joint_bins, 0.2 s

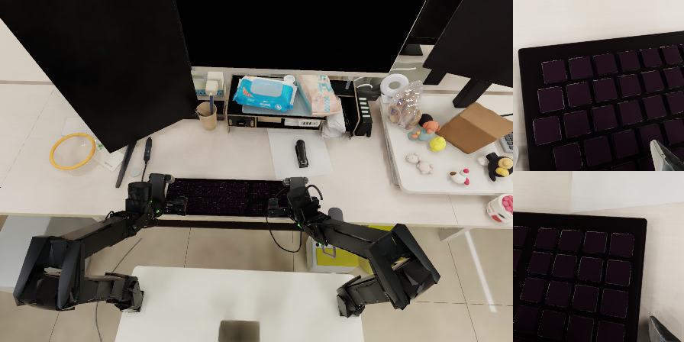R joints 31 85 29 10 8 23, 308 -140 97, 64 24 -73, 15 -97 -19, 88. L joints -5 78 23 9 11 -4, 311 238 98, 63 -26 -73, -18 -97 19, 89. Camera -89 -45 980, 50 1 -86, 2 -100 0

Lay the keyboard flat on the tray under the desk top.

137 130 135 122 133 134 255 114 128 131 124 118 117 255
